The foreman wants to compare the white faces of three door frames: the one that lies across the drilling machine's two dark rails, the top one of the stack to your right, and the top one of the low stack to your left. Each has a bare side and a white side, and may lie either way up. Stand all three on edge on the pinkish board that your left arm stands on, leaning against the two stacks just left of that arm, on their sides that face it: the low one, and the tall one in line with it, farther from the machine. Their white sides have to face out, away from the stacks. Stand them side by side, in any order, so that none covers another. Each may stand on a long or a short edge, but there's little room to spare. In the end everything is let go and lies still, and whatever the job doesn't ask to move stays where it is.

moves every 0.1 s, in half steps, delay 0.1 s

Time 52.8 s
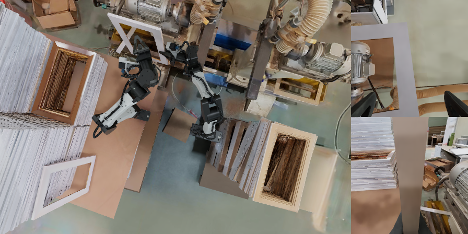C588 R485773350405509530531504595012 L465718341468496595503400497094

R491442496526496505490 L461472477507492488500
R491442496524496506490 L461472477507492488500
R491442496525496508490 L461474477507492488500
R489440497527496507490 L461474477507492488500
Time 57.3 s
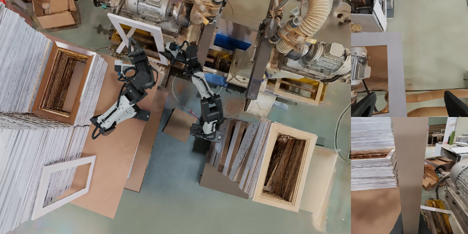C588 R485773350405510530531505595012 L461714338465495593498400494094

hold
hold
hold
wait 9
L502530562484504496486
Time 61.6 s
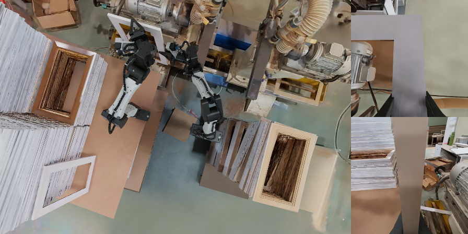C588 R485773350405510530531505595012 L460722363466508594493400506037

R500500500500500500540 L502506499
R500500500500500500540 L500504500
R500502500498500499539
R501512502493502498512
R501514502491502496506 L499494498
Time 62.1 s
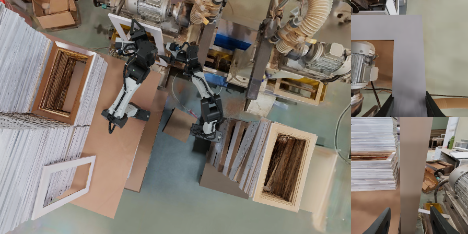C588 R485771350405507530530501595057 L460723364467510594495401509037

R501514502491502496500 L499492496
R501514502491502496500 L499492496
R501514502491502496500 L497492497
R530516490495500497534 L497492497
R560518476498498499534 L497492497
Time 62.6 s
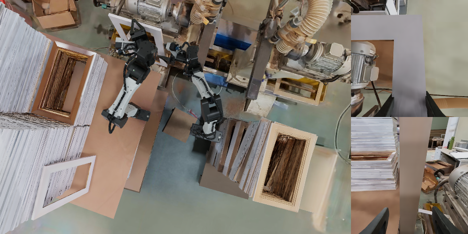C588 R485771350405507529529501596075 L460723364467510594495401509037

R591524461493498496519 L476462482509494494490
R613528459486498495500 L454434469513488488490
R629516463476510496500 L414404436517478485490
R638510465468520496500 L382376408522470482490
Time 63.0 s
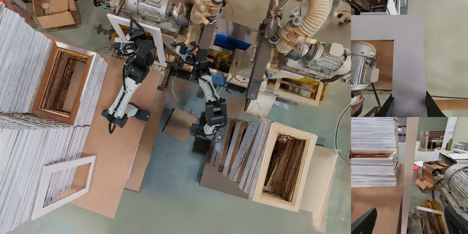C588 R502769346405506531531499595093 L457720363464510593493401508037

R647508475456538497500 L362390382516462483490
R652510486450552499500 L354414366507460486490
R647518485442558501500 L360446360495458491490
R644530488437564505500 L370472363488458493490
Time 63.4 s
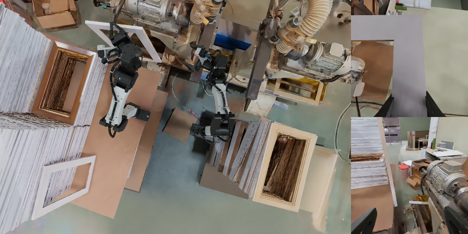C588 R526760342414508550551503586093 L436705348448508585485401500037

R641536487434568508500 L382492364482456496490
R640538483434570510500 L388502361481456497490
R639542477435570513500 L392506355479450498490
R639542471438570515500 L394506346481446499490
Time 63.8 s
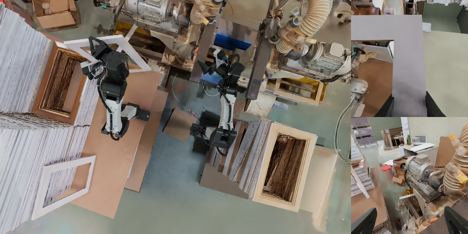C588 R548754339433515573574516565093 L418703331431516571482402506037

R637540463440572516500 L403506348482440501490
R635536457445572517500 L409512357480436503490
R633530447448572516500 L421512370479434508490
R631530440451572517500 L429512383480432510490
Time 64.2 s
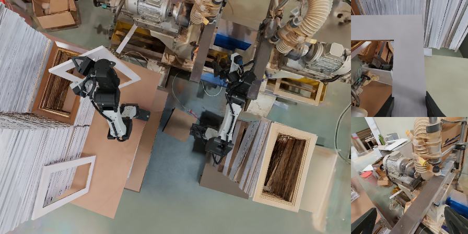C588 R569752333459524588590527534093 L403704311413521545480402507037

R629534432451574517500 L439504390487432514490
R625536427451574519500 L446494394492430517490
R621538419452574521500 L454496392495428518490
R619540412454574521500 L461492388497428519490
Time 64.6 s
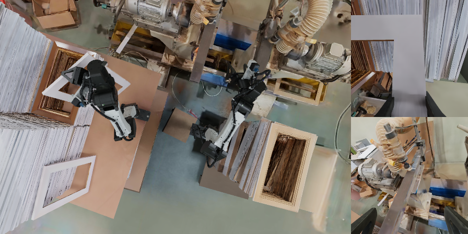C588 R589749324490534594595533499093 L393705296403519513482402508037

R615542405456574522500 L472494373501428518490
R612544399456574522500 L481492360503428518490
R608542392458574522500 L485492353504434515490
R605544389459574524500 L485494355505440511490
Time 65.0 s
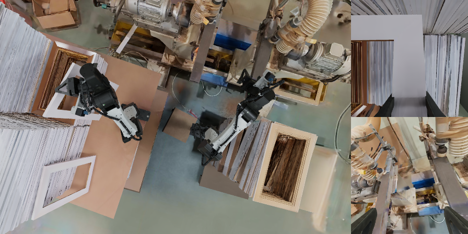C588 R607747312520544588586534463093 L387707277404513477487401499037

R601544382459574524500 L477496361499458513490
R598546378459574526500 L466496376493478514490
R595550375459574526500 L464514404476510517490
R592554372462574527500 L464518437460542519490
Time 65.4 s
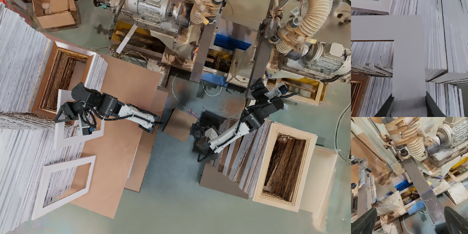C588 R621745298543551574570532437093 L386711249417513446489401494037

R586554367462574529500 L453514488463552518490
R583550362464576528500 L444498521470550519490
R578546359464576526500 L442482539475544523490
R572548354466576528500 L445472540479534522490
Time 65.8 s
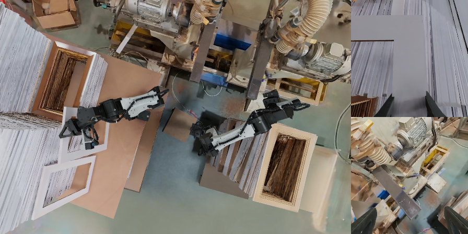C588 R638744278564561547539527412093 L382724238413512452486401501037

R569546349466576528500 L462466527482522524490
R565546343468576527500 L472466518483514521490
R558546341468576527500 L483470515488510516490
R554546340468574527500 L487478514490510509490
